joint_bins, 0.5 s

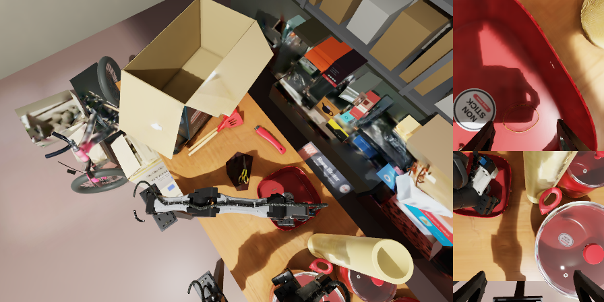R joints -13 78 99 -84 -5 -12, 279 -281 304, 46 -1 -89, -1 -100 1, 93. L joints -39 144 129 -49 0 0, 461 -142 46, 34 -27 -90, -63 -78 0, 66. Camera 207 -24 1032, 19 27 -94, 81 -58 0

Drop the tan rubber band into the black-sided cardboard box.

128 128 128 128 128 128 255 129 141 129 125 129 128 183
